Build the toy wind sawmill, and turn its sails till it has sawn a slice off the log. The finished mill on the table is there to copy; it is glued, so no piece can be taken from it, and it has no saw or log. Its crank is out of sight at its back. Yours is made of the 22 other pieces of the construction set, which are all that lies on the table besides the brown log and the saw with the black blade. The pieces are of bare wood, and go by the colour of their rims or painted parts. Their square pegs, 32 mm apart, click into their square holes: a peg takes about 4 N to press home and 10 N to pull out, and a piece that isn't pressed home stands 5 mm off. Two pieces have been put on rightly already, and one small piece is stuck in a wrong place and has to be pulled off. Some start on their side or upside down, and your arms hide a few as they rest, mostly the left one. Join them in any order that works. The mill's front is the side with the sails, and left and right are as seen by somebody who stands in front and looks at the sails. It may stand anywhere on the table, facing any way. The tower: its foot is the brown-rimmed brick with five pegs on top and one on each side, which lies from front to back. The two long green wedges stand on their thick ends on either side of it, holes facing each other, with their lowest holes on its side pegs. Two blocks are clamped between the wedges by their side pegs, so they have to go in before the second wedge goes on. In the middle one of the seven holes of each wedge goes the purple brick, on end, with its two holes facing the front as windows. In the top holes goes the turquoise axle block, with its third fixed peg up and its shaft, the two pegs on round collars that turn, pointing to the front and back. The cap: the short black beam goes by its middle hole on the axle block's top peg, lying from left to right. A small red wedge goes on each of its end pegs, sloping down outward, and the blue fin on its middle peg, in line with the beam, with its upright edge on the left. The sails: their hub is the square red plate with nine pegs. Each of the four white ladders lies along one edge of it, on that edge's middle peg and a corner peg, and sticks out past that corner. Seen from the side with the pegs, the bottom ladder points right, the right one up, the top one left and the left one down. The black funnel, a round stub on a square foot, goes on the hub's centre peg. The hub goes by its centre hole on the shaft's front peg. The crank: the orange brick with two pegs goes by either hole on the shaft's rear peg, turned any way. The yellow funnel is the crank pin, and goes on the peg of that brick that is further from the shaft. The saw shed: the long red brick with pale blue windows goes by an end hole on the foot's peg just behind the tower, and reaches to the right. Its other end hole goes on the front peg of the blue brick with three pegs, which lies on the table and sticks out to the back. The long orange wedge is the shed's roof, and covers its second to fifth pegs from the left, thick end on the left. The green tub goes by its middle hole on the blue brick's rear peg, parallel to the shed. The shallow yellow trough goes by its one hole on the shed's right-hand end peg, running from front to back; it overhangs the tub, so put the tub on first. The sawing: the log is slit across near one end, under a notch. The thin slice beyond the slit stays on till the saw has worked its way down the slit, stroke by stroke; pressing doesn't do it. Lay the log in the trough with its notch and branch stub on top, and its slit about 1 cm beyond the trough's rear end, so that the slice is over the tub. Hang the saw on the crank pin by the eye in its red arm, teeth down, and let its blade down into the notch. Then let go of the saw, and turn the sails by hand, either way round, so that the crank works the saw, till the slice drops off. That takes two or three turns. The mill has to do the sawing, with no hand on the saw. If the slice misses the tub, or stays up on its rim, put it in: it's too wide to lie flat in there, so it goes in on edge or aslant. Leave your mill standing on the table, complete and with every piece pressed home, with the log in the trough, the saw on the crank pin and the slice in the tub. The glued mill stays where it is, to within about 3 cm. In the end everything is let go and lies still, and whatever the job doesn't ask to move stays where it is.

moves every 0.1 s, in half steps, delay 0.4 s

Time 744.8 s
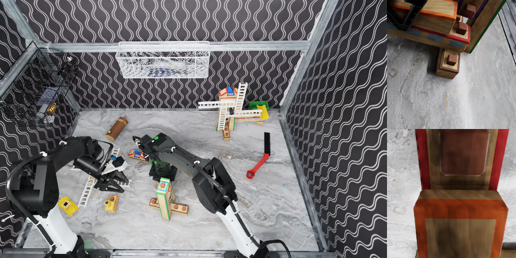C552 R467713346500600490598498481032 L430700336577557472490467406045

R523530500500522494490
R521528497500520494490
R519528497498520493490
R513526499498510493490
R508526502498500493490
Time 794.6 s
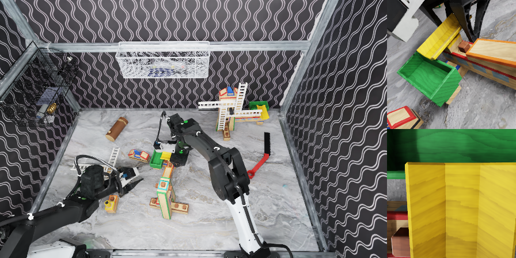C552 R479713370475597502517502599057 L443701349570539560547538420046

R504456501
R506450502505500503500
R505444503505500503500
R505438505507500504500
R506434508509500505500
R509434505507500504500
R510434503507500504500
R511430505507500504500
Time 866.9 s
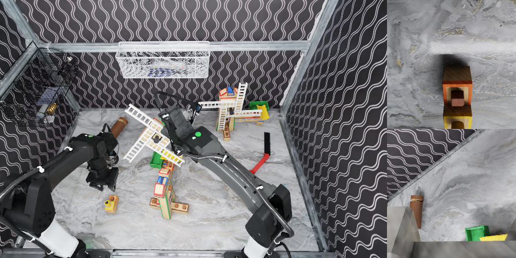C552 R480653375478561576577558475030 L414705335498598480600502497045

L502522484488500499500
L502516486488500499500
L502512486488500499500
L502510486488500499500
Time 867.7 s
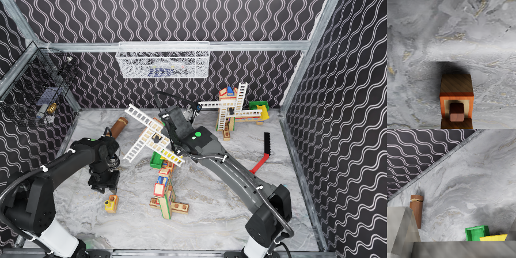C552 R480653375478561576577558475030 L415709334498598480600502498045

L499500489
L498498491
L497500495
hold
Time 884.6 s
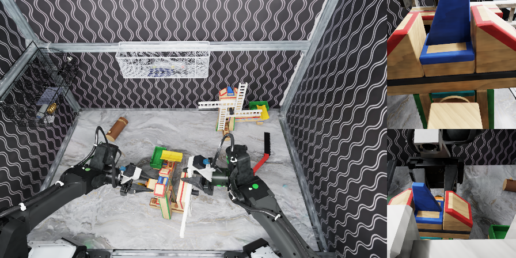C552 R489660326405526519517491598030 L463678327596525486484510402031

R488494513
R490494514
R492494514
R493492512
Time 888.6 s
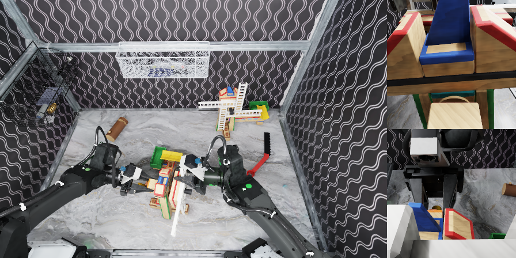C552 R484659327405525521519490598030 L463678327596525486483510402031

R492498506
R490498506
R488498505
R488498505
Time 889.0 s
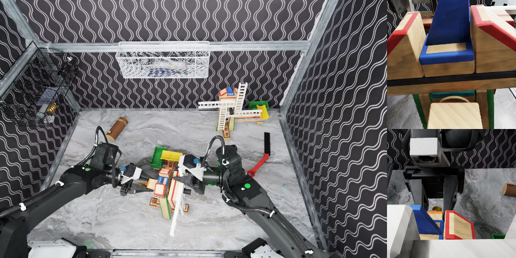C552 R483659327405525521519490598030 L463678327596525486483510402031

R490498506
R493498504
R493496504
R493496504
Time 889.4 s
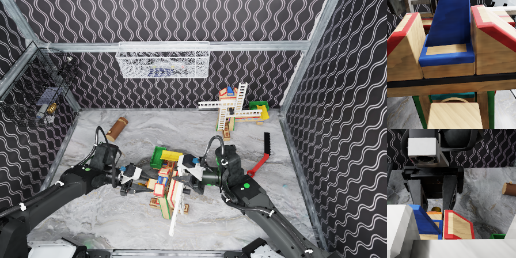C552 R483660328406525521519491598030 L463678327596525486483510402031

R493496504
R493496504
R493494502
R496494501
R498494501
R498494501
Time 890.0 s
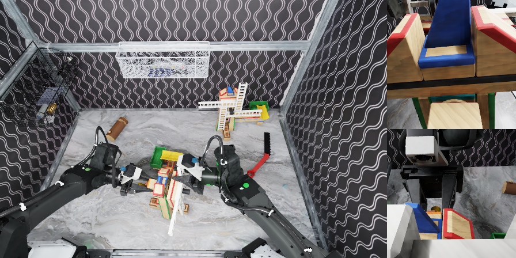C552 R482660328406526521520491598030 L463678327596525486483510402031

R498494501
R498494501
R498494501
R498494501
R498494501
R498494501
R498494499
R500496500
R500500500502500501490
R502500499
R504500499500500500490
R506496500502500501490
R508490500504500499490
R513490499
R519492499
R526492497
R529494491
R532496490
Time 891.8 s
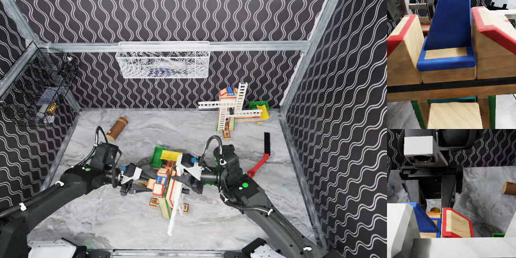C552 R482660328406526521520491598030 L463678327596525486483510402031

R531500485
R531506484
R531510484495498497490
R527514484493498496490
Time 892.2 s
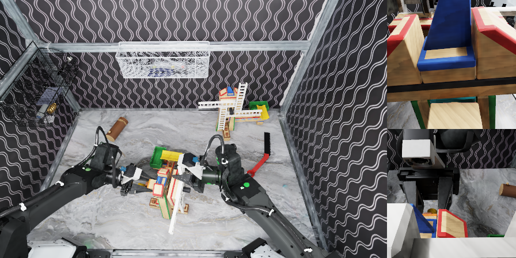C552 R483659329406525523520489597030 L463678327596525486483510402031

R521514483493498496490
R517518484493496496490
R516518486493498496490
R516518486493498496490
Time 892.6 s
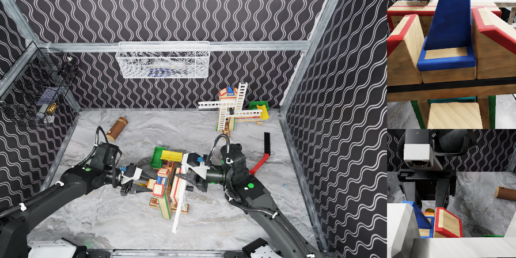C552 R485657329406523523521487597030 L463678327596525486483510402031

R516518488493498496490
R514518487493498496490
R507520489491498495490
R504518493493498496490
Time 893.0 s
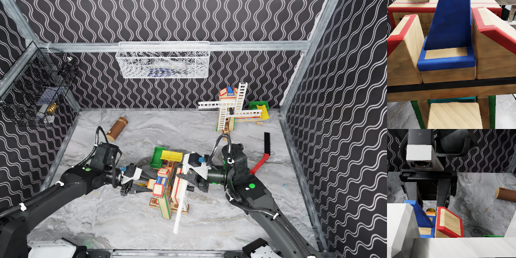C552 R486657328405523523520486597030 L463678327596525486483510402031

R501516496495500497490
R501512498
R500508500
hold
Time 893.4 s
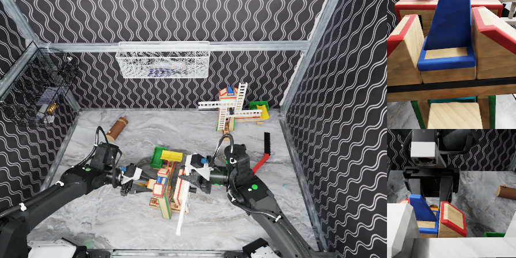C552 R488657327405524522519487597030 L463678327596525486483510402031

hold
hold
hold
R495498503
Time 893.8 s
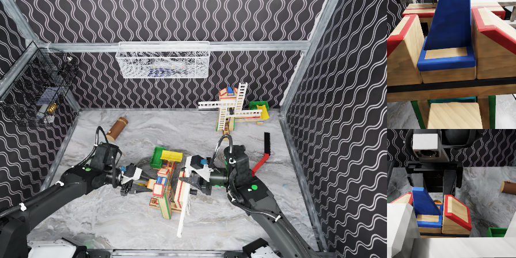C552 R488659326406525521519489598030 L463678327596525486483510402031

R489498503
R484500504
R481500503
R482498506
R483500510
R487500511
R487500511
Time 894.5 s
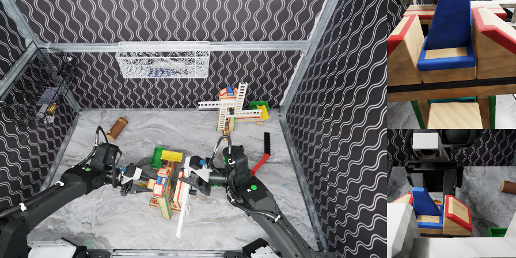C552 R487659326406526521519489598030 L463678327596525486483510402031

R491498510
R492498508
R494498507
R494498507
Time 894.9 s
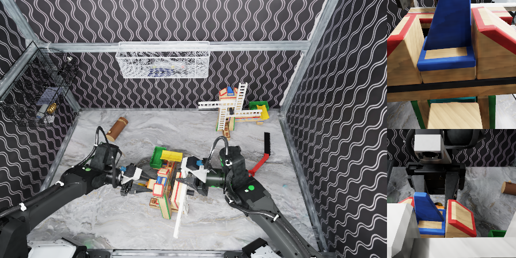C552 R485659326406526521519489598030 L463678327596525486483510402031

R494498507
R497498505
hold
hold
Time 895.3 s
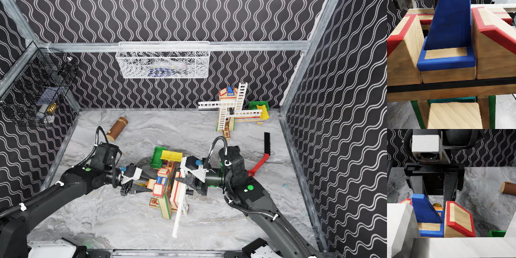C552 R485659326406526522519489597030 L463678327596525486483510402031

hold
hold
hold
R498498499
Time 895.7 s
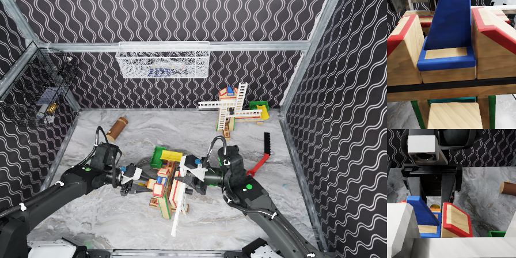C552 R484659327406526522520489597030 L463678327596525486483510402031

R496496501
R496496501
R495496503
R495494505
R495492505
R495492505
R495490503
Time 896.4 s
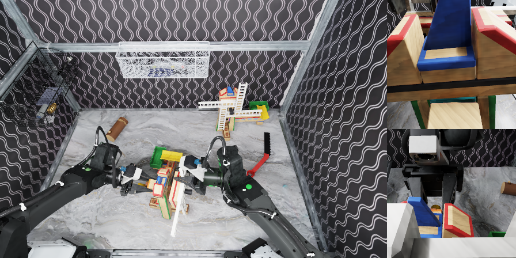C552 R484660327406526522520489597030 L463678327596525486483510402031

R493488502
R493488502
R495488505
R494490507
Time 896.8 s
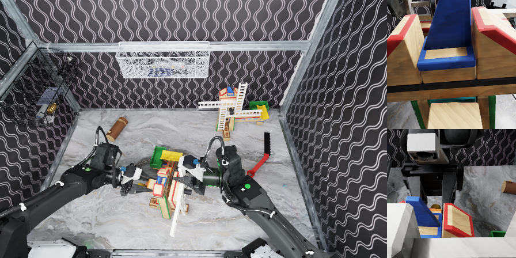C552 R483660327406526522520490598030 L463678327596525486483510402031

R494488507
R495486505
R495486505
R495484505
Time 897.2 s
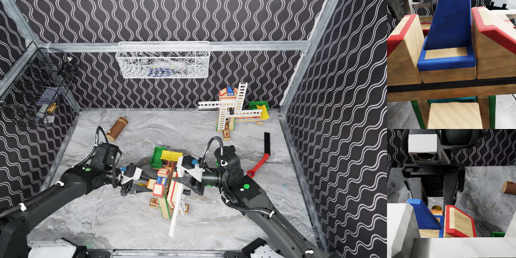C552 R483660327406526521519490598030 L463678327596525486483510402031

R493486504
R491486504
R490486506
R488486505
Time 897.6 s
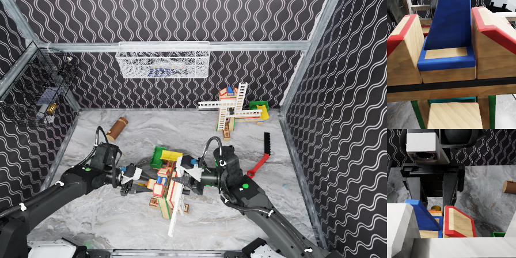C552 R482661327406527521520490598030 L463678327596525486483510402031

R489486503
R491484504
R491482504
R491482502505498503490
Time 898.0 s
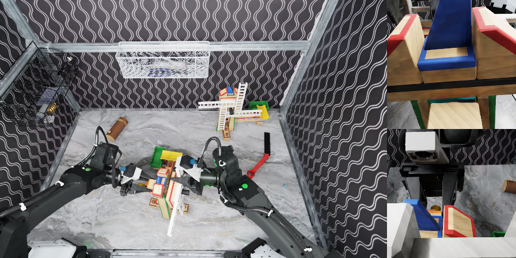C552 R481661327406527522520491598030 L463678327596524486483510402031

R491482502505498503490
R491482504505498503490
R493484502
R493484502505498503490
R493484502505498503490
R493484502505498503490
R493484502505498503490
R493484502505498503490
R493484502505498503490
R496490501503498503490
R498496501502500501490
R500498500
R504500499500500500490
R506490500502500501490
R510480503505498503490
R514480502505498503490
R517478498505498503490
R520478495507496504490
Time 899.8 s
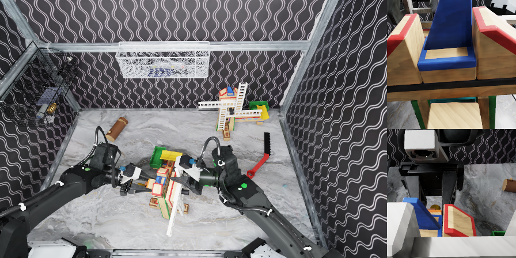C552 R481661328406528522520491597030 L463678327596524486483509402031

R525478492507496504490
R527478491508496502490
R528482489506496502490
R526490486
